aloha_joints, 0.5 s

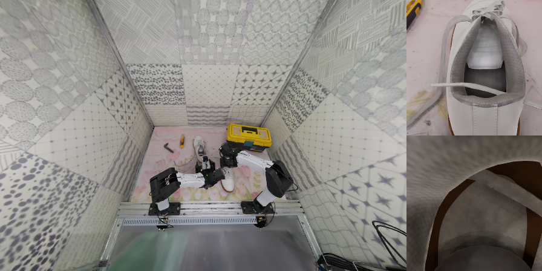R joints 36 96 64 -50 7 34, 277 -134 75, 19 -1 -98, 1 -100 1, 73. L joints -68 100 54 -17 -68 -59, 274 49 129, 92 19 -35, 19 -98 -2, 91. Camera -101 65 913, 63 -2 -78, -1 -100 1
[-1.184, 1.745, 0.945, -0.290, -1.189, -1.032, 1.00, 0.630, 1.667, 1.125, -0.867, 0.129, 0.598, 0.80]

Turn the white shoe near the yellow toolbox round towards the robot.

[-1.179, 1.766, 0.915, -0.197, -1.207, -0.992, 1.00, 0.626, 1.669, 1.104, -0.806, 0.162, 0.614, 1.00]
